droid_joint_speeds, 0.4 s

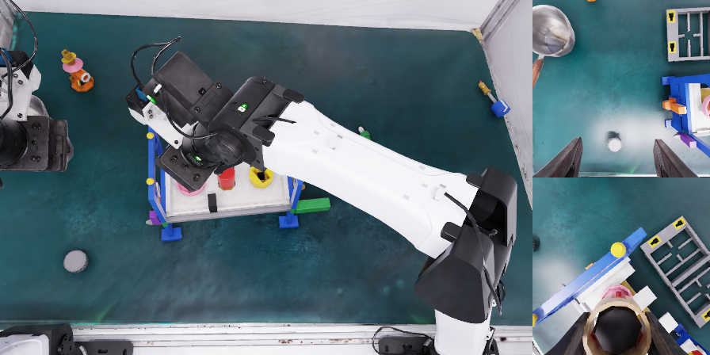R joints 56 117 111 -53 0 -2, 287 119 180, 29 42 -86, 83 -56 1, 51. L joints 1 72 74 -69 1 1, 274 310 223, 40 -1 -91, -1 -100 1, 61. Camera -14 21 724, 44 -5 -90, -2 -100 5

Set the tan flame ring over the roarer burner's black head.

[0.00, -0.01, -0.01, 0.01, -0.01, -0.01, 0.82, 0.00, 0.00, 0.00, 0.00, 0.00, 0.00, 0.34]
